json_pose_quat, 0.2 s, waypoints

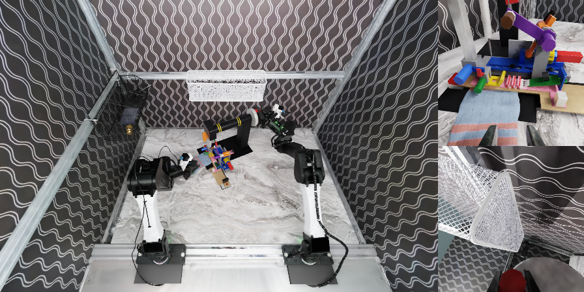R 636 -146 259, 62 71 34, 34 16 -93, 19. L 427 192 53, 54 -81 -21, -83 -55 -1, 28. Camera -125 62 900, 63 0 -78, 0 -100 0
{"right": {"position": [0.636, -0.146, 0.259], "rotation": [0.743, -0.550, 0.162, -0.346], "gripper": 0.019}, "left": {"position": [0.427, 0.192, 0.053], "rotation": [0.293, 0.686, -0.370, 0.554], "gripper": 0.028}}

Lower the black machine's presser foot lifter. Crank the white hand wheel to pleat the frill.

{"right": {"position": [0.639, -0.143, 0.259], "rotation": [0.743, -0.547, 0.162, -0.350], "gripper": 0.006}, "left": {"rotation": [0.294, 0.687, -0.369, 0.553]}}
